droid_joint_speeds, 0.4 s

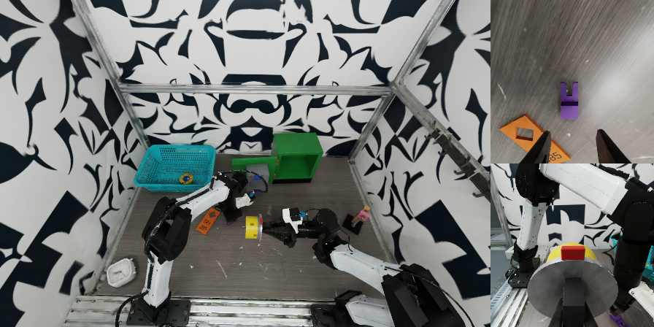R joints 24 77 25 54 -66 3, 211 -39 238, 0 100 1, 100 0 -2, 14. L joints -34 119 93 -61 0 26, 335 89 62, 2 -2 -100, -85 -52 -1, 45. Camera -60 27 873, 65 0 -76, 2 -100 1

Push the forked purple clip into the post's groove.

[0.00, 0.00, 0.00, 0.00, 0.00, 0.00, 1.00, 0.00, 0.06, -0.07, 0.11, -0.01, 0.00, 0.54]
